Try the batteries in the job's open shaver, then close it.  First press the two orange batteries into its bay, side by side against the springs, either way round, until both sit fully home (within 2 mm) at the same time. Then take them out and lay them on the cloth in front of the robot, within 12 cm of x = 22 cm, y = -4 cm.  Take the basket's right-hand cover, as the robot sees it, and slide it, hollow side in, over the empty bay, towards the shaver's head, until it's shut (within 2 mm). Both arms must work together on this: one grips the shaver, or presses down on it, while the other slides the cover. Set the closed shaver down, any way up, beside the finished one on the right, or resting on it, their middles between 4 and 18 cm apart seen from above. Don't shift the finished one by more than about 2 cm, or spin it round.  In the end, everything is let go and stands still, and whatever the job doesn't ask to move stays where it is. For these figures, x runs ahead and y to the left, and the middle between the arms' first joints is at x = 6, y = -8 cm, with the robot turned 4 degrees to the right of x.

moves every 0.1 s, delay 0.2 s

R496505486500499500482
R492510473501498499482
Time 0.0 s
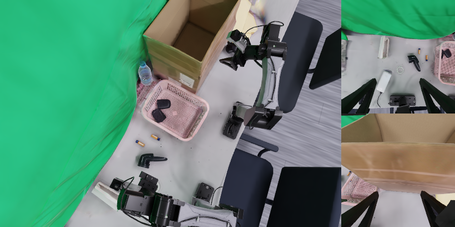C574 R558728380424555535543502590092 L467727240458588521543498590092

R488514460501498499490
R490509467502498499500
R490509467501498499481
R489513467500498499481
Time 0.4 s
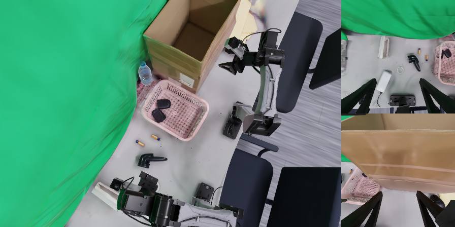C574 R556731373424556535541500591074 L467727240458588521543498590092

R487518460498497499490
R490512469
R490511471500499499481
R487515469498499499481
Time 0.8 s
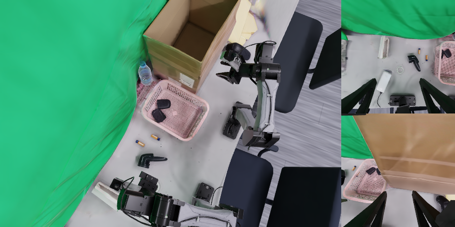C574 R552734362424556533538496592056 L467727240458588521543498590092

R484519464498499499490
R490512477
R489510483499507498500
R486513488497512495500
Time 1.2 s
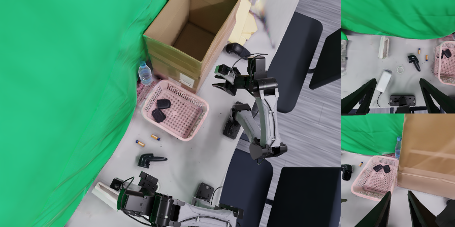C574 R547739349422556527530495595037 L467727240458588521543498590092

R480516481498513494500
R490505503500522498500
R488503518501532500500
R482504517502532500500
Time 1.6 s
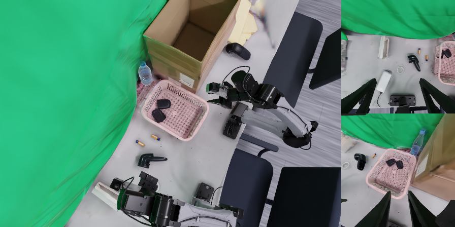C574 R541745333425565512513497599037 L467727240458588521543498590092

R472510500501523498500
R478507505501522500500
R478505505501522502500
R476504498501519502500
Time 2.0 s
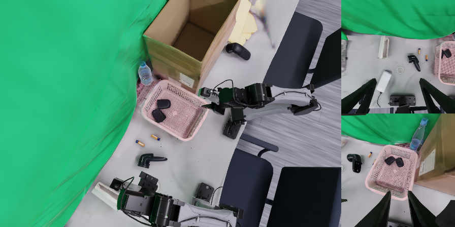C574 R535749330433571521526496597037 L467727240458588521543498590092

R469507486501515500500
R474503491501513502500
R472497490500513504500
R470493487499512506500
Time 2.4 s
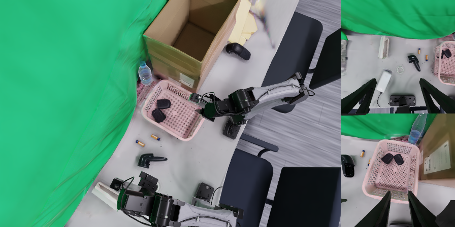C574 R529757326443577529536492593037 L467727240458588521543498590092

R464496480499510504500
R471497485499509504500
R472499485499509503500
R470496483499508503500
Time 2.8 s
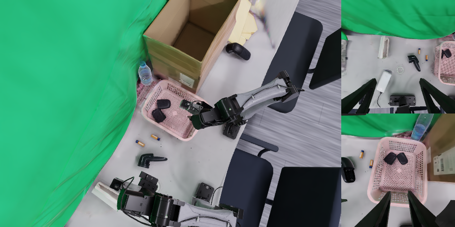C574 R521761320450581531542491590037 L467727240458588521543498590092

R464500477499508501500
R472500483500507502500
R474502482499507501500
R473502480499506500500
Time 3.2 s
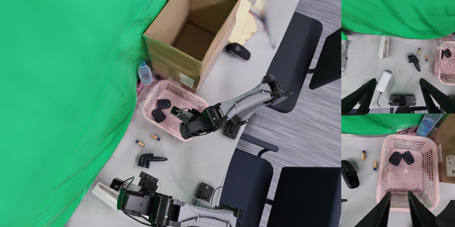C574 R513764313455583532546491588037 L467727240458588521543498590092

R467506474499506498500
R477506481500505498500
R480509481499505496500
R479510480498506495500
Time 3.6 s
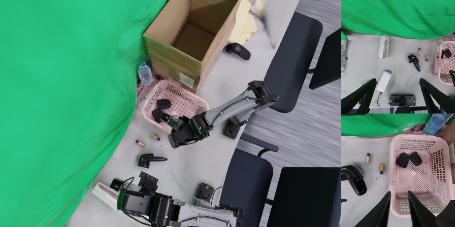C574 R503767306459585533550491586037 L467727240458588521543498590092

R474513476498506494500
R478523479501503491500
R483529484505500489500
R486531488507498489500
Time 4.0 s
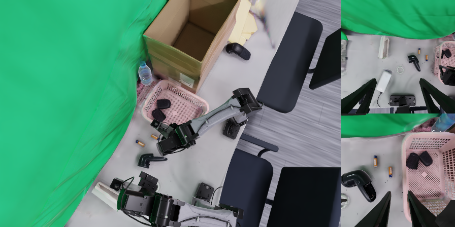C574 R494772299463587532554492584037 L467727240458588521543498590092

R492521492506498492500
R496518497506497493500
R497515499506496493500
R495516499507495493500
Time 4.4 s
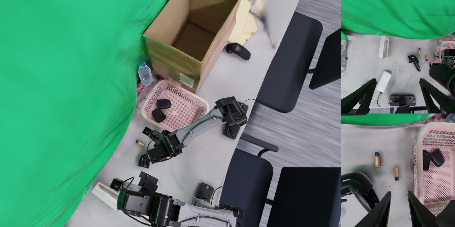C574 R488782295470589534553486584037 L467727240458588521543498590092

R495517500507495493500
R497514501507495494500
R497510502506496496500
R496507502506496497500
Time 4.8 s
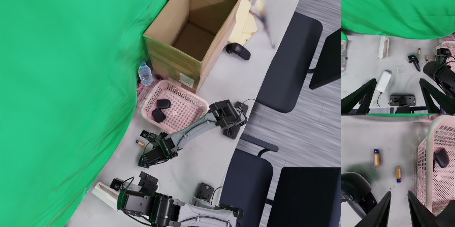C574 R487787294474590536550481584037 L467727240458588521543498590092

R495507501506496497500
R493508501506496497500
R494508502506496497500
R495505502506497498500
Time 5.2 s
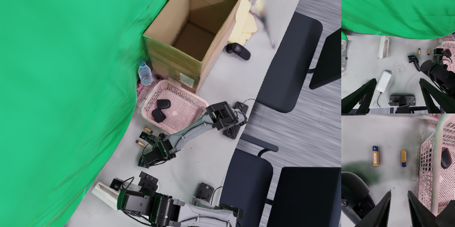C574 R486790294476590537548478585037 L467727240458588521543498590092

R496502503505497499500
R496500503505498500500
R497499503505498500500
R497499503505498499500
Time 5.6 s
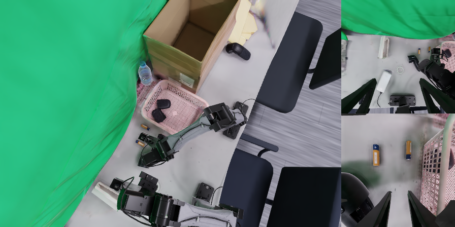C574 R485792293477590537546476585037 L467727240458588521543498590092

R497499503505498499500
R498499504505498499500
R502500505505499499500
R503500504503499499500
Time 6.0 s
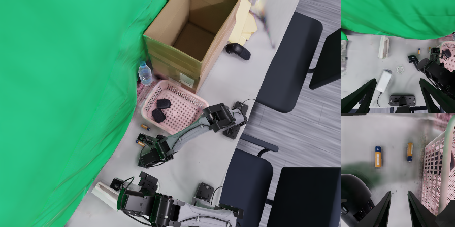C574 R484792293476590538546476586037 L467727240458588521543498590092

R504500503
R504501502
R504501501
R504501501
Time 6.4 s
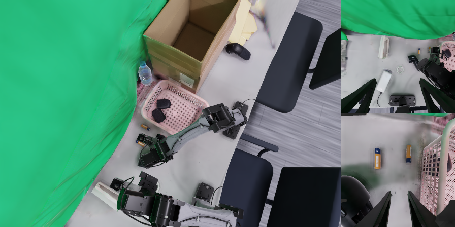C574 R484792294476588540545474585037 L467727240458588521543498590092

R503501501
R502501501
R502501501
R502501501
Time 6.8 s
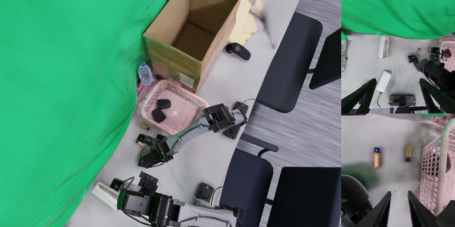C574 R484792294476588540545473585037 L467727240458588521543498590092

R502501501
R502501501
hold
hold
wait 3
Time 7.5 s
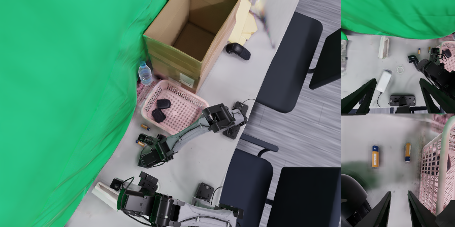C574 R485792294477588541544472585037 L467727240458588521543498590092

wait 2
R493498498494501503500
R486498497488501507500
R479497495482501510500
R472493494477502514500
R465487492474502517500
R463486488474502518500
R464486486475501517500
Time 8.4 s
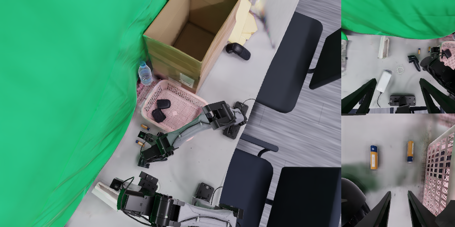C574 R483795296475592531546483587037 L467727240458588521543498590092

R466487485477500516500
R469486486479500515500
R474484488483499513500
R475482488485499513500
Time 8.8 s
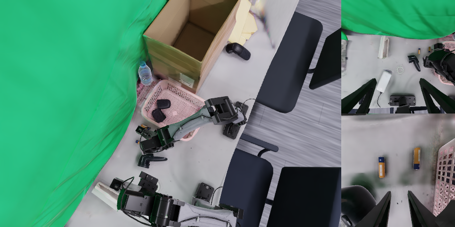C574 R478795295467593516550503587037 L467727240458588521543498590092

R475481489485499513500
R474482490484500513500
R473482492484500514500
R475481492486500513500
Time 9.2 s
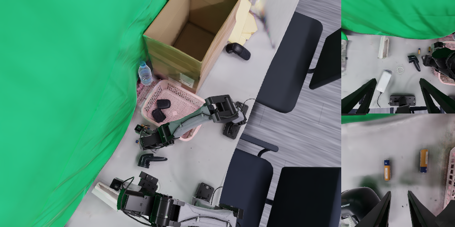C574 R475796294463593507549513586037 L467727240458588521543498590092

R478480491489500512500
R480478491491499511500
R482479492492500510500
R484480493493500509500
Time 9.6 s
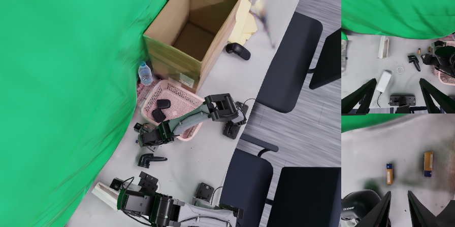C574 R473796293460592501549521584037 L467727240458588521543498590092

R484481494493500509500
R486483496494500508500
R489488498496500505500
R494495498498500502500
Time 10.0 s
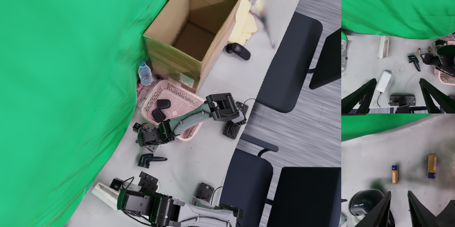C574 R471793292456590497548527584037 L467727240458588521543498590092

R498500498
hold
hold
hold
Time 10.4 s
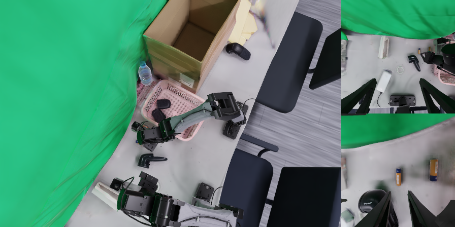C574 R469791292453588495547530583037 L467727240458588521543498590092

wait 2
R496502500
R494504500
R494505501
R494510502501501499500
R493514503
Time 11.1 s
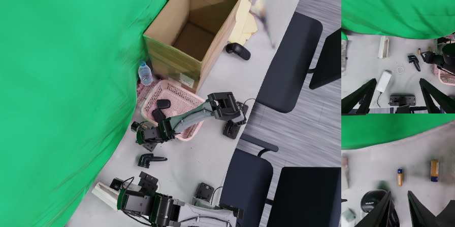C574 R468790292452587494547531583037 L467727240458588521543498590092

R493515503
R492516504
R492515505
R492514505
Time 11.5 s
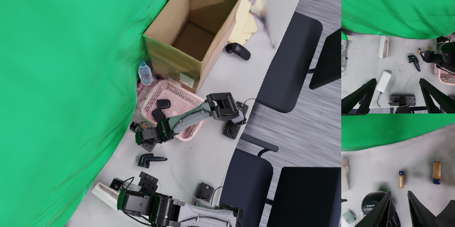C574 R467791291452587494547531583037 L467727240458588521543498590092

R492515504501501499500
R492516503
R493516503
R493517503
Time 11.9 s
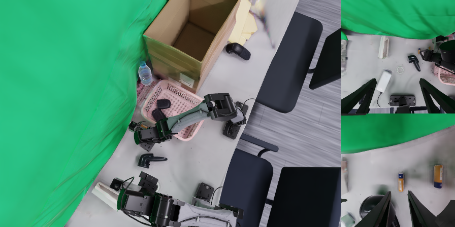C574 R465792292451587495548531582037 L467727240458588521543498590092

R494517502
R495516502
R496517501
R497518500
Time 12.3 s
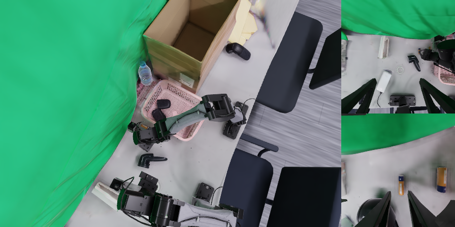C574 R463794292451587495548532582037 L467727240458588521543498590092

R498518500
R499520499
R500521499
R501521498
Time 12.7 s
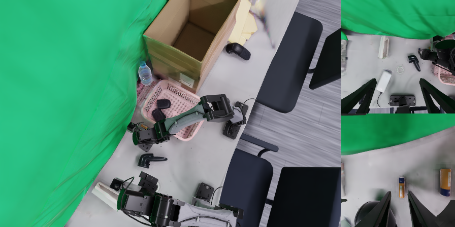C574 R462796292451587495548532582037 L467727240458588521543498590092

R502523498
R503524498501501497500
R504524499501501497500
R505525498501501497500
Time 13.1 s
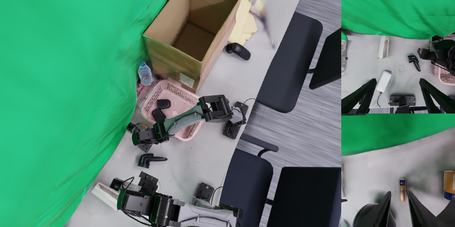C574 R461797291450586494547533582037 L467727240458588521543498590092

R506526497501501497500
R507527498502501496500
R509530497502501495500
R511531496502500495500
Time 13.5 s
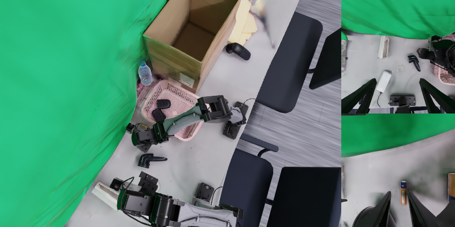C574 R460798291449586494547534581037 L467727240458588521543498590092

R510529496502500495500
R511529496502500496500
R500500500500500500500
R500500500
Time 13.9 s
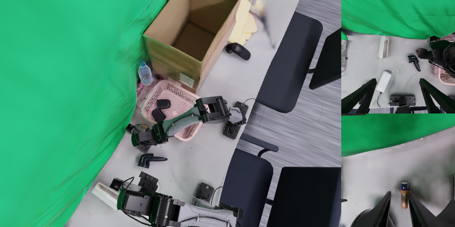C574 R459800290448585494547534581037 L467727240458588521543498590092

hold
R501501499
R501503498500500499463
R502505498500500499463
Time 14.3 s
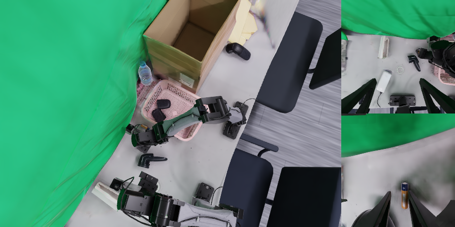C574 R459800290448585494547535581037 L467727240458588521543498590092

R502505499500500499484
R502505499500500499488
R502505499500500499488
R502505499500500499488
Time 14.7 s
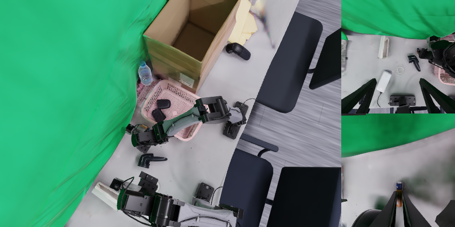C574 R459800290448585494547535581013 L467727240458588521543498590092

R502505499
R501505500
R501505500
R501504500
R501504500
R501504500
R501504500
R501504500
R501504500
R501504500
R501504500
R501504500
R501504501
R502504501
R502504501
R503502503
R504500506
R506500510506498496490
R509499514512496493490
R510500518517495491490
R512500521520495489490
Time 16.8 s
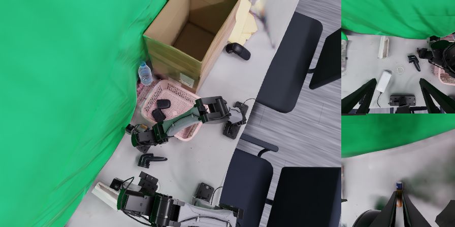C574 R459800290448585494546535582013 L467727240458588521543498590092

R513500522520495490490
R514500523520495489490
R515500523520495490490
R515500522521495489490
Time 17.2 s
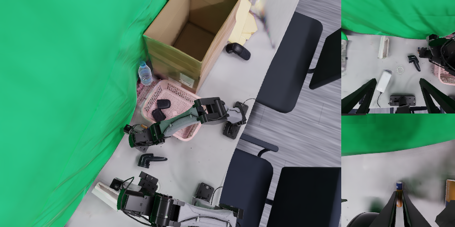C574 R459800293453588501545523586013 L467727240458588521543498590092

R515500519518496491490
R513501515514497493490
R513502513511498494490
R513502512509498494515
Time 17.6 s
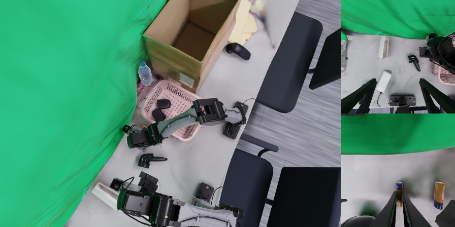C574 R459800296457590509543512590013 L467727240458588521543498590092

R513502512509498494515
R512502511509498494512
R509498509507499497500
R507496509507499498500
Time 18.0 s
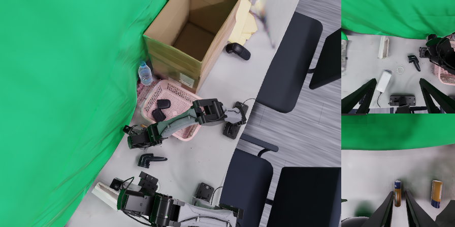C574 R461801297459591512543508590026 L467727240458588521543498590092

R505495507505499498500
R504495504504499499500
R502495502
R501495500
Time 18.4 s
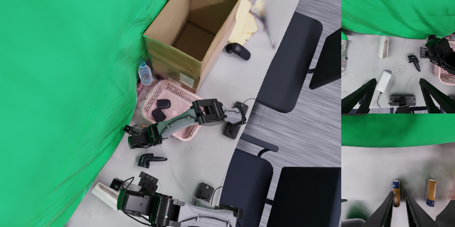C574 R462801299461591516542502591026 L467727240458588521543498590092

R501495500
R501495500
R500496499
R500496499
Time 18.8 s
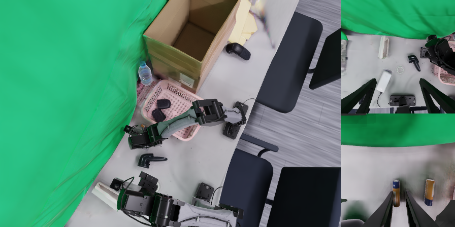C574 R462801299461591517542500591026 L467727240458588521543498590092

R500496499
R500496499
R500496499
R500496499
R499496499
R498496499
R497496498
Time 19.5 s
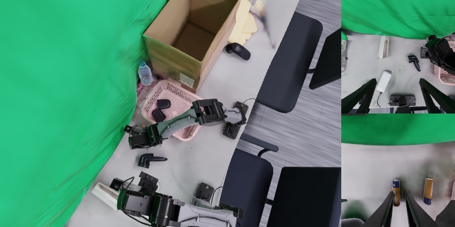C574 R463801300462591518542500591026 L467727240458588521543498590092

R496496498
R496497498
R497497498
R497497498
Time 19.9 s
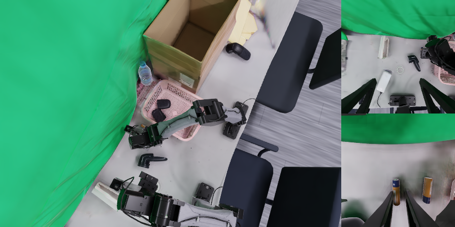C574 R464801300463591518542499591026 L467727240458588521543498590092

R497498499
R498499499
R498500499
R498500499
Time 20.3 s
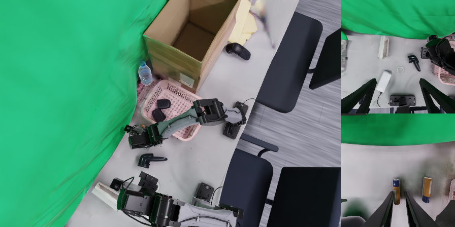C574 R463800300462591518542500591026 L467727240458588521543498590092

R498500499
R498500499
R498500499
hold
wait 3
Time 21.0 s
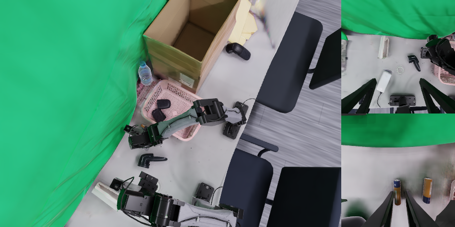C574 R463800300462591517542500591026 L467727240458588521543498590092

R501502497
R502504495
R502506494
R502509495
R502512498
R503515500
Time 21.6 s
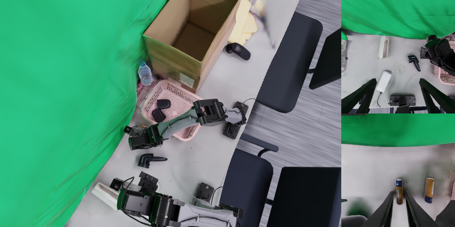C574 R463800298461590517541501591026 L467727240458588521543498590092

R504518501
R505520501500501497500
R505522501500501497500
R506524502500501497500
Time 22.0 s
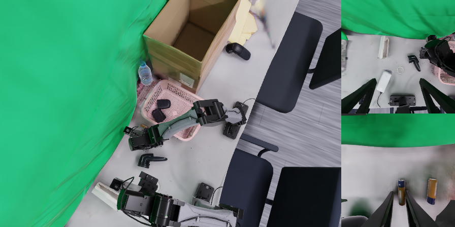C574 R462800297459590516540502591026 L467727240458588521543498590092

R506526502500501496500
R506527502501501496500
R506525502501501496473
R507526502501501495473
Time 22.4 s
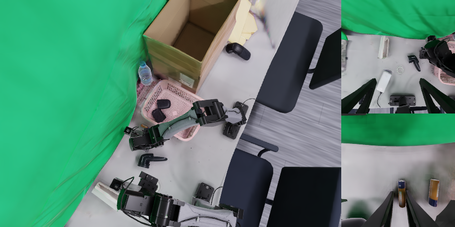C574 R462801297458589516540503591026 L467727240458588521543498590092

R508526502501501495487
R508526502501501494487
R509526503501501494487
R509526503501501494490
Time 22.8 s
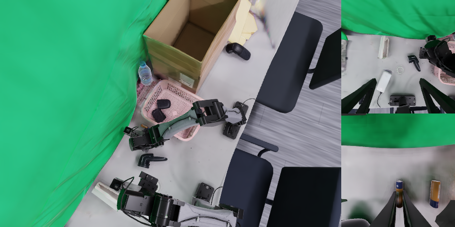C574 R461801297457589516540504591013 L467727240458588521543498590092

R509525503501501494490
R500500500500500500490
hold
hold
hold
